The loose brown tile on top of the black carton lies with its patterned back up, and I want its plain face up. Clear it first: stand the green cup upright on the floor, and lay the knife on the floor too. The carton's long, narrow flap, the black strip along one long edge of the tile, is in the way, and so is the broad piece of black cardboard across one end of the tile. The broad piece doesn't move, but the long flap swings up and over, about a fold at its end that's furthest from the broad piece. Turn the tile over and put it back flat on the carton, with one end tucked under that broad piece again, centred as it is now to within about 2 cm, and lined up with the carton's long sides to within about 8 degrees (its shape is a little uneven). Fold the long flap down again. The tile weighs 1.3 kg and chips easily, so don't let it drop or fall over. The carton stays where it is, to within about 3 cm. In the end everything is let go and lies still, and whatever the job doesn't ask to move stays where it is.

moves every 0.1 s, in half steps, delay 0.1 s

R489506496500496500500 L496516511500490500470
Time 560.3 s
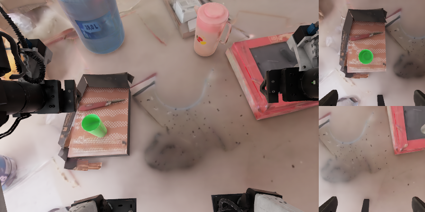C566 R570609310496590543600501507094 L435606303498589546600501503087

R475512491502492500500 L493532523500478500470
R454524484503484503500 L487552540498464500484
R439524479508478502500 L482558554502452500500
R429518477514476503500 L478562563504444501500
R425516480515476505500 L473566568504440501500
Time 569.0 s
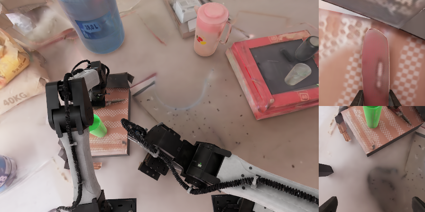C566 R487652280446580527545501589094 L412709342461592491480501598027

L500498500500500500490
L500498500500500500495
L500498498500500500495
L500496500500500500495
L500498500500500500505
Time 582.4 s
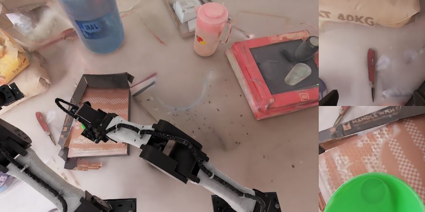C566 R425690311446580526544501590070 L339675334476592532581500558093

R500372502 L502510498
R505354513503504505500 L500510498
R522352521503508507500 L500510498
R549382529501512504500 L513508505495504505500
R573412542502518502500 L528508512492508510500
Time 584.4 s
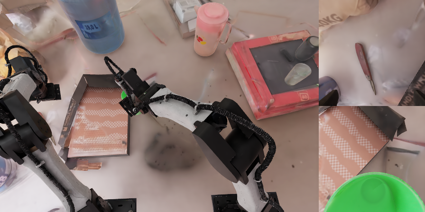C566 R468672334460583540571500570070 L367684342457588517588538527093

R569466549507522508500 L527438538498518538500
R554464544507518508500 L521438537502516531500
R554468546509518508500 L522436541504516531500
R554472544509518508500 L520434539503516533500
R567478549509520508500 L529434539500518537500
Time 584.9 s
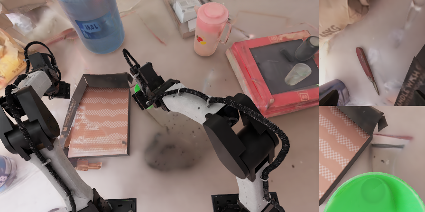C566 R480674340465583543577500563070 L375684346447584516585551515093

R552472544509518508500 L523436538502516531500
R556472547509518508500 L526436542502516531500
R554470546509518508500 L524436540501516533500
R565476551509520508500 L531438539498516536500
R552474544509516508500 L525442534500514531500
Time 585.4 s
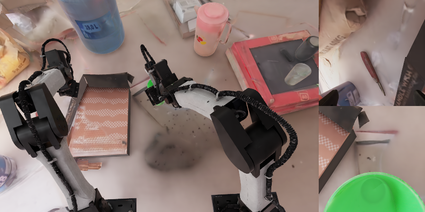C566 R493677347470583547584500554070 L383682350438577517578562501093

R554476544509516506500 L527442534502514531500
R554480544509516506500 L525444534500514531500
R563488548507518506500 L534448534497516534500
R553486540507516506500 L527448534500514529500
R556494543505516505500 L526458532500514527500
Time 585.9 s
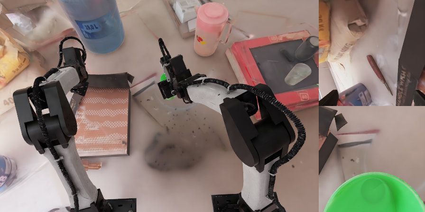C566 R506678355474581552590500544070 L392680355431569520569572488093

R557502541503516503500 L523466527499512526500
R568510545503518503500 L525472526496512528500
R556512536502514502500 L521476525499510524500
R556528536500514502500 L516496520500508520500
R554542534498514502500 L507516514499504516500
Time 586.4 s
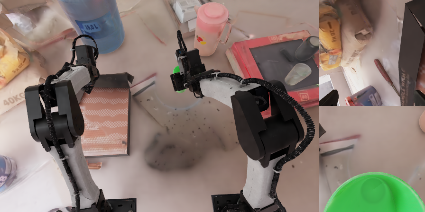C566 R517678362479580557594500535070 L397677359426562525559578481093

R556548536498514502500 L502528511499502514500
R558560537500514502500 L500544510499502512500
R551564538502512502500 L500554508500502510500
R534560534503508503500 L500548508502500509500
R527568528 L498550510503500507500
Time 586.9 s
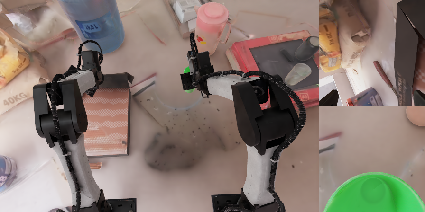C566 R529691367485581557597500525070 L397687359424561524557579478093

R523568527503502503500 L498548512505500507500
R521562525503502503500 L498544512505500507500
R518558522 L498528510505500507500
R512546521 L498510508505500507500
R506538522 L498496510505500507500
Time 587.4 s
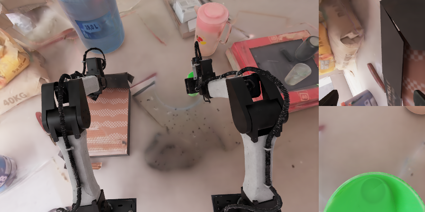C566 R533702368487581557597500523070 L397694359424561524557580478093

R502532519 L498494508505500507500
R498528518 L499496506503500507500
R496522518 L499496506503500507500
R496514518 L499498504
R496514518
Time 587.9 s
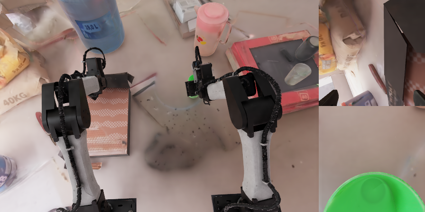C566 R534708368487581557597499523070 L396693360423558525555581480093

R496514518 L502504500
R497518516 L502506498
R497522516 L500504498
R497514516
R496508518
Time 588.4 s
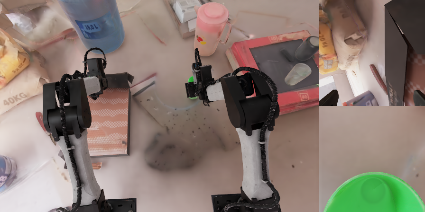C566 R534711368487581557597499523070 L397694360422558525554582480093

R496502520503498503525
R496500520503498503525
R496502518502498502515
R497504516
R498504510
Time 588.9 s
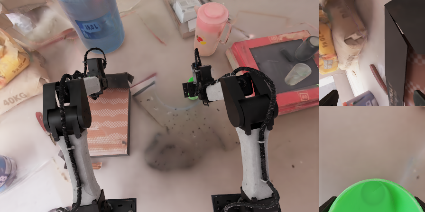C566 R533710371486579559597500523093 L397694360422558525554582480093

R500508502
R501508496
R499506496
R499502496
hold
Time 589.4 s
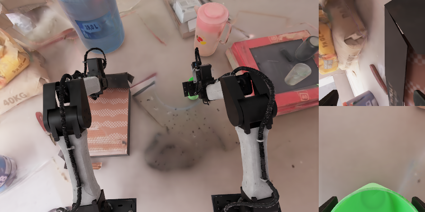C566 R533711371486580559597500523093 L397694360422558525554582480093

hold
R503476484 L496508501
R506452473 L492516500
R509428459 L487524501
R510400453 L483528503
R507384465 L484524507
R507384467506500501500 L482518508
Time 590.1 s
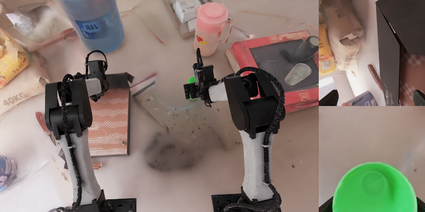C566 R534700365486580558597500524093 L397699359422558524554581477093

R510396455 L479512510
R511416447 L479510512506500499500
R504430444502492498495 L477508511506500499500
R495436446509484498495 L477508513507500497500
R483458447517474496494 L470502514507500497500
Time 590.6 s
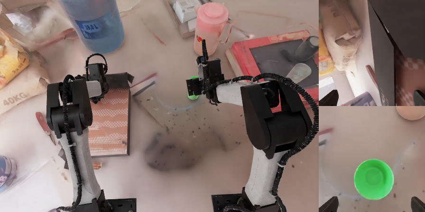C566 R535688358484579559597500526089 L395701359422558524553582477093

R470468459528466496494 L464502515507500497500
R461470473538458496494 L460500514505500497500
R450466483546454497494 L456500515
R444454492551452499494 L458496514507500497500
R441450498555452501494 L460490514511500498500
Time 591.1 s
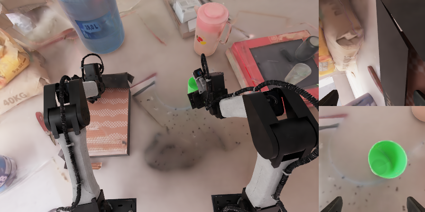C566 R532691349474574562588492546079 L390701359422557524553582478093

R442452496555450501494 L465470511519498498500
R443460490553450499494 L468454507527496498500
R445474482549450498494 L474426499537494500500
R446484474546450497494 L475396495547492500500
R457480481535462499494 L475396503545492499500
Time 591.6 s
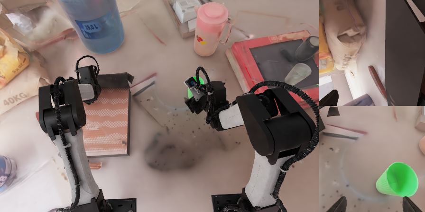C566 R525690347456558568572478565069 L387700355421556525554583484093

R457476481535464499494 L476374515555490501500
R457474481537464500494 L478362516561488501500
R460482477533468501500 L482368508557490500500
R460490469531466498500 L481362502562486499500
R458486468533462499500 L481362494564484497500
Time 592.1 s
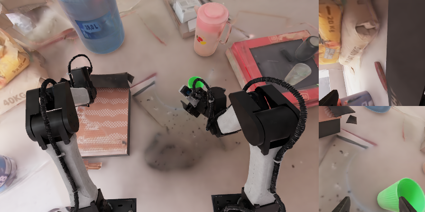C566 R520690345444549567559466573061 L385687352419551531554584502093

R461482471531466500500 L483376494558484496500
R462482467533464499500 L482374488559482494500
R460484465533462499500 L481374482561480493500
R464486466529466500500 L484386478555482493500
R462488465531464498500 L483384472559482492500
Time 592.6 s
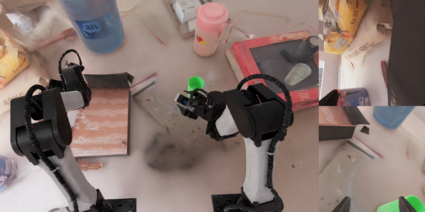C566 R515691342432540562543453578061 L385673345418546533555580526093

R460486465533462499500 L483386464559482490500
R464484468531466500500 L485398466555484491500
R462482469531464500500 L485394464557482490500
R459480471535462499500 L488396461560482488500
R462480476533466501500 L489408463553486489500
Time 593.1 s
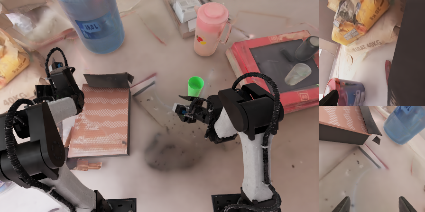C566 R510692337421533552525441576061 L383660335416542534555567550093

R459484471533464501500 L489410455554484487500
R458486467533460499500 L491416447554484485500
R463484470529466500500 L494430454546488485500
R462486467531464498500 L493430447548486484500
R461490463531462498500 L494432441551486482500
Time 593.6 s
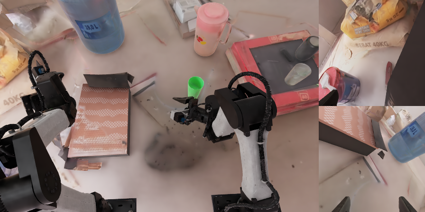C566 R505692335414528542512430570061 L382650326416540535553552567093

R464494466527466500500 L497446448542488484500
R465496464527464500500 L498446442545488483500
R463498462529460498500 L499450438549488480500
R469496465523466499500 L501460445541490482500
R466502460523464497500 L500456441545490481500
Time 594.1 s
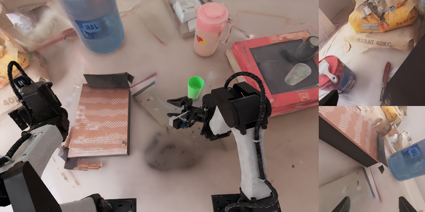C566 R500691332407523529498417556061 L381644312416541535549532581093

R465514452520462494500 L501458439548490477500
R470516457513468495500 L501466445541492480500
R468530456513468495500 L502466441543490479500
R466542456515468495500 L507474438546492477500
R471540461511474496500 L509482447537494479500
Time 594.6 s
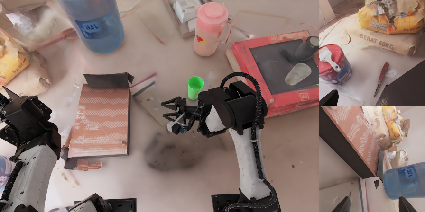C566 R494693329404521516487409540061 L380640300417542537544509589093

R467552462513478499500 L510480443539492478500
R464564468516480501500 L512484443544494477500
R469554475514484501500 L511488449537494479500
R466554476518484504500 L513490448537494479500
R463548482525484505500 L515492450540496476500
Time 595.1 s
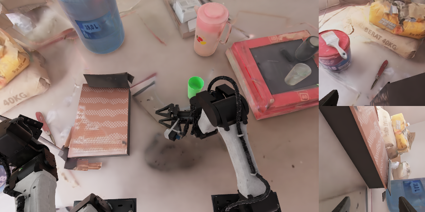C566 R489705326403522508482407531061 L381639287419544538536488592093

R464542488525486507500 L512494452535496479500
R476526480516488503500 L515496450538496477500
R488502481507492504500 L519500461538500477500
R494488489505494503500 L519504459536500477500
R494488489503496503500 L519498479530504484500
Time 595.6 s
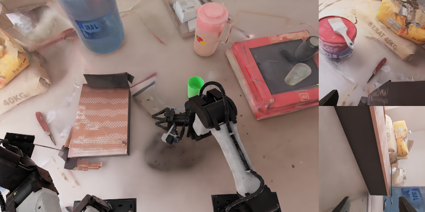C566 R485712325402519506482404521061 L380641273421548538524468592093

R494490489 L519494490527508487500
R494490489 L518494492525508489500
R495492487 L515490487524504491500
R496494489 L514488491522504492500
R500496492 L513486495522506494500
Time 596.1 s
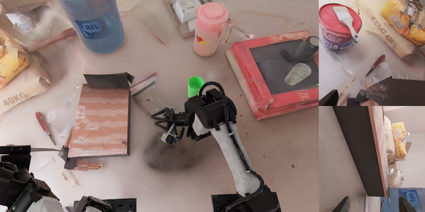C566 R484711324402518504483403519061 L381643268424551541520458589093

R501496496 L513486495520506494500
R500496500 L513486495519504496500
R500496502 L513484495519504496500
R499494504 L511484498516506499500
R499494504 L509482504514506501500
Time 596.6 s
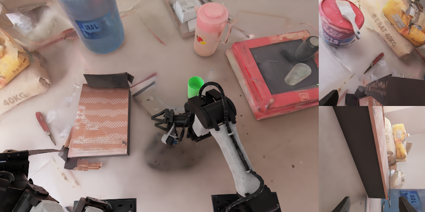C566 R484711324402519504483403519061 L382644264426552543516452586093

R500494502 L510482510512506502500
R499494504 L510480510512506502500
R499494504 L508480510511506504500
R499494504 L508480510509506504500
R499494504 L505482507509504504500
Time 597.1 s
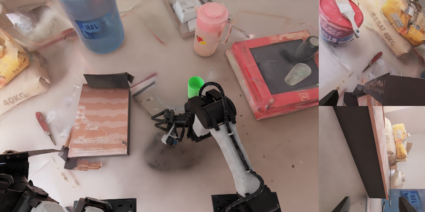C566 R484712323402519504482404520061 L383644265427551546518450585093

R499494504 L503488505506502501500
R499494504 L500494502
R499496504 L500496500
L498496500
L498496498
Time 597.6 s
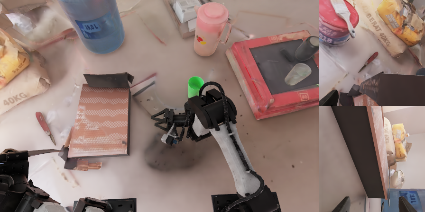C566 R484711324402518504483403520061 L383643266428550548519447583093

L498496498
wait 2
L498496500
L498496500
L498496502
L521488498498504502500
L544480495496510501500
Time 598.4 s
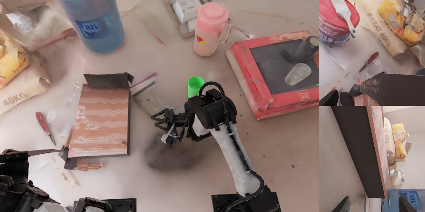C566 R484711324402518504483403520061 L384642265428550548518447583093

L570472490492516500500
L582470491488520499500
L575480492487520495500
L581490495483524492500
L586494498480526490500
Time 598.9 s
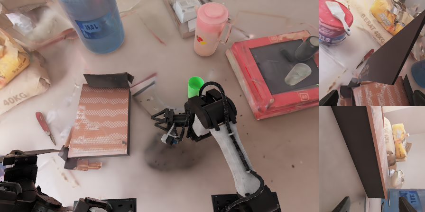C566 R484711324402518504483403520061 L396635263430548552527450582093

L574498499482524490500
L566494516481528492500
L562496536479534492500
L557490557475542495500
L540486562472538496500
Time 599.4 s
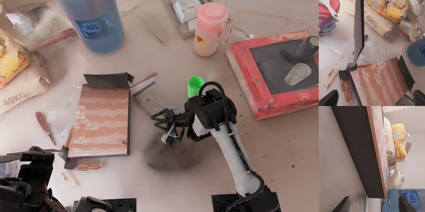C566 R484711324402518504483403520061 L412631271448556564547456577093

L526490563468532495500
L517490563470530496500
L506492540478516499500
L501494543479518502500
L505498552479524502500
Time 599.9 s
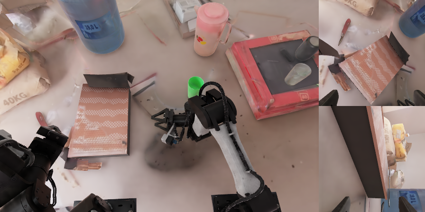C566 R484711324402518504483403520061 L417629283465568564561464571093

L498516567477534501495
L489538571477538503495
L483538560483534504494
L480534563490536508494
L476534566494536509494
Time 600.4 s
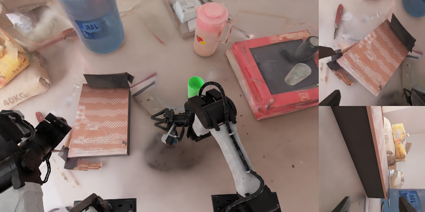C566 R484711324402518504483403519061 L415639292478580556570472566085

L470540573496538507494
L475526558498530508494
L471526559500530508494
L468526563500532508494
L463540570497536505494
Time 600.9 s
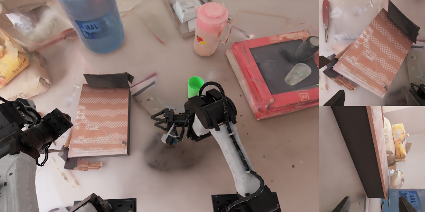C566 R484711324402518504483403519061 L411650303490584553580476554073

L465552570493538505494
L467554571493538505494
L467550567495538505494
L467554567495538503494
L470558565493538503494
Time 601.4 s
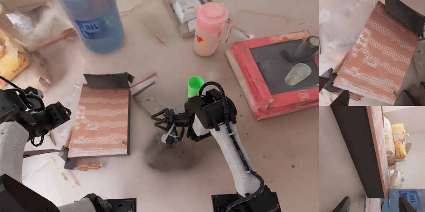C566 R484711324402518504483403519061 L405661314501588547589478540062

L471558561491536502494
L473562560492538500494
L478566557490538500494
L483568552488538498494
L488576547483538494494
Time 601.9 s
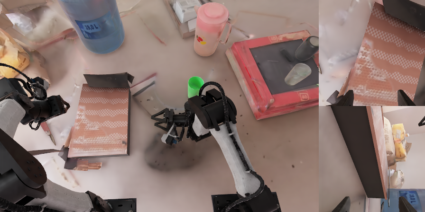C566 R484711324402518504483403519061 L397671326506590543595481526052

L493580541479538492494
L496578536479536492494
L502584529478536489494
L507588526476538489494
L514580519478534489494
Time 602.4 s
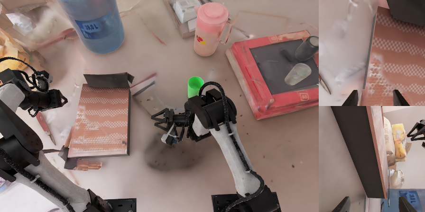C566 R484711324402518504483403519061 L388683338513593535598483510040

L525584507480528488494
L533580497480524488494
L533576499482520490494
L532564495486516491494
L535560491486514491495
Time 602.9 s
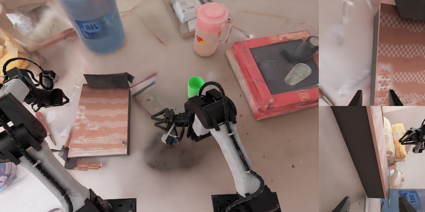C566 R484711324402518504483403519061 L387692341517594530598482503030

L533556491488512491500
L530558492488510491500
L533558491490510492500
L530554494489510494500
L529552496491510494500
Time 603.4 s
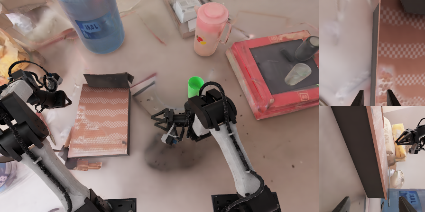C566 R484711324402518504483403519061 L388696341518594527598480502028

L529554496491510494500
L527552498491508494500
L525546497493508494500
L525540497493508496500
L525534497495508497500
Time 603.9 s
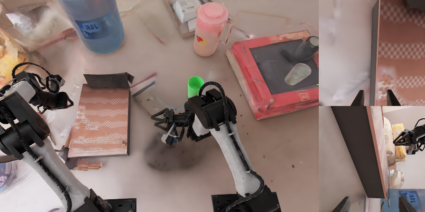C566 R484711324402518504483403519061 L388699341519595527598480502028

L525534497493508496500
L526536495493508494500
L526536493491508494500
L524532493493508494500
L515520495495506497500
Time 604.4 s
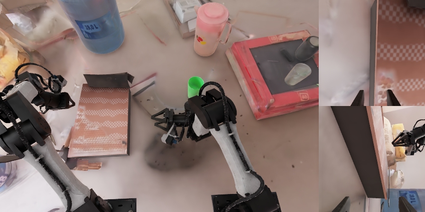C566 R484711324402518504483403519061 L390703341521595525598479500028

L507504497
hold
hold
L501498496
L501498496
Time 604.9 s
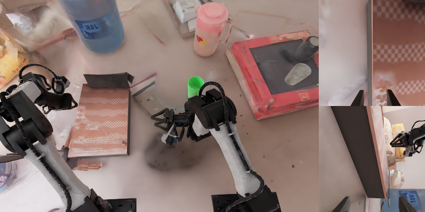C566 R484711324402518504483403519061 L391703341521595524598479499028

L501500496
L501500496
L501500496
L501500496
hold
hold
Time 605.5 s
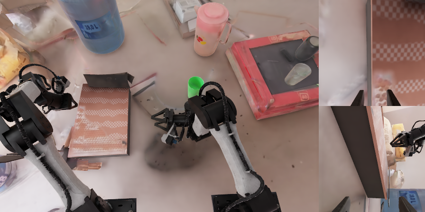C566 R484711324402518504483403519061 L391703341521595523598478499028

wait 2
L500514500
L502526498
L502538498
L502548500
L502546502
L500542502
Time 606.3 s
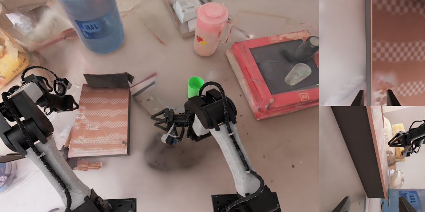C566 R484711324402518504483403519061 L392708340523595522597477499028

L499536504
L499534504
L508522502
L516510501
L534512493499500496500
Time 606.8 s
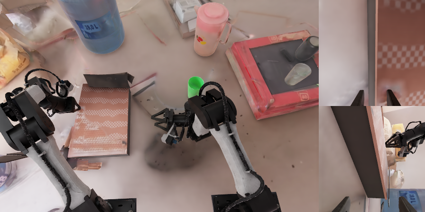C566 R484711324402518504483403519061 L391711341522595523597478499028

L552516487496502491500
L566520479491502486500
L580526470488504479500
L591530464483504474500
L599532456480506471500
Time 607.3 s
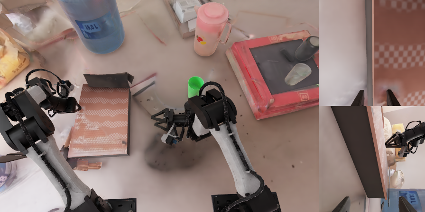C566 R484711324402518504483403519061 L393711341523594524597477498028

L602534452480504471500
L601534446478504471500
L605534440477502473500
L612534436477504473500
L626532429475504472500
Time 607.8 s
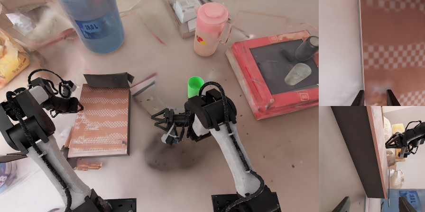C566 R484711324402518504483403519061 L395711340523594525597477497028

L621530432474504470500
L635530422472504467500
L636532420469504465500
L633532424469506465500
L628532425465506462500
